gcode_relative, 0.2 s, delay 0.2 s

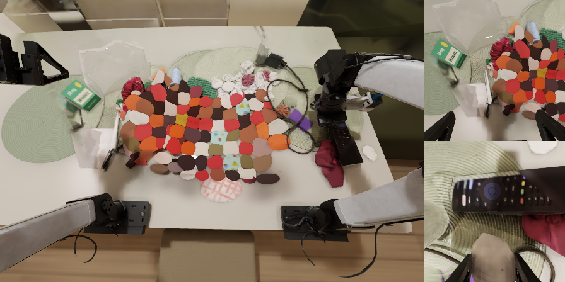R 320 -378 68, 0 -45 -89, -100 1 -1, 48. L 277 354 318, 50 0 -87, -2 -100 -1, 95. Camera 56 4 557, 34 2 -94, 3 -100 -1

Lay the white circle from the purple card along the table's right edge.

T1 G91 G1 X-26.5 Y-19.2 Z5.6 A0.0 B0.2 C-3.3 S42.8
T2 G91 G1 X0.0 Y0.0 Z0.0 A0.0 B0.0 C0.0 S94.6
